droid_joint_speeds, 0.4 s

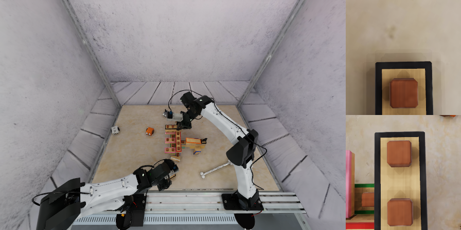R joints 36 124 128 -75 -23 -52, 357 29 209, 1 49 -87, 100 0 2, 31. L joints -61 64 19 -15 0 1, 115 92 29, 23 -44 -87, -88 -47 0, 57. Camera -43 62 784, 65 0 -76, 0 -100 0

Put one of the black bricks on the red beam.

[0.00, 0.01, 0.00, 0.01, -0.03, -0.02, 1.00, 0.00, 0.00, 0.00, 0.00, 0.00, 0.00, 0.38]
